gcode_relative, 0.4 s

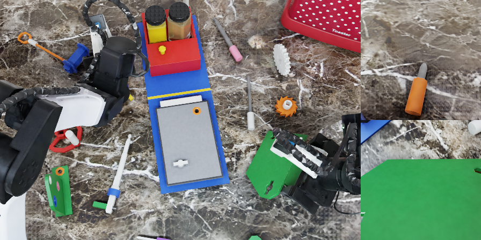R 193 -221 64, 25 42 -87, 86 -51 0, 90. L 495 172 29, 84 23 -49, 26 -97 0, 24. Camera 1 -2 853, 36 1 -93, 0 -100 -1

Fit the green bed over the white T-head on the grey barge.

T1 G91 G1 X0.0 Y-0.4 Z-0.2 A0.0 B0.0 C0.0 S90.1
T2 G91 G1 X0.0 Y0.0 Z0.0 A0.0 B0.0 C0.0 S25.1
